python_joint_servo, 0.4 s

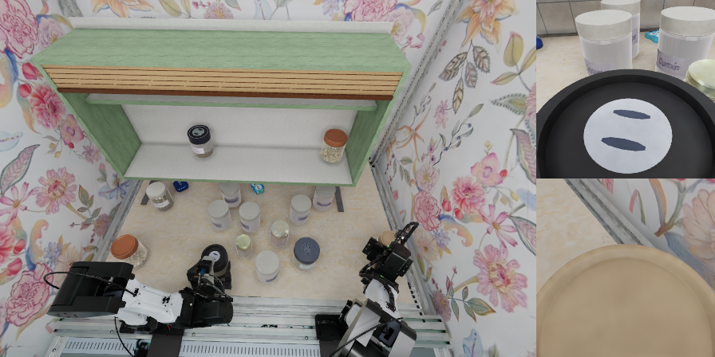R joints -36 58 10 16 -1 0, 238 -476 74, 69 -49 -53, -57 -82 0, 94. L joints -88 82 14 4 -75 -62, 170 132 70, 97 -7 -24, -8 -100 -2, 94. Camera -116 -58 891, 63 2 -78, 3 -100 0
right.servo_j([-0.634, 1.008, 0.169, 0.283, -0.016, -0.007])
right.gripper.move(0.094)
left.servo_j([-1.533, 1.430, 0.237, 0.074, -1.307, -1.088])
left.gripper.move(0.094)

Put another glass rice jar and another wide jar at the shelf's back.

right.servo_j([-0.623, 1.089, 0.180, 0.387, 0.000, 0.005])
right.gripper.move(0.095)
left.servo_j([-1.481, 1.461, 0.194, 0.288, -1.253, -0.956])
left.gripper.move(0.095)
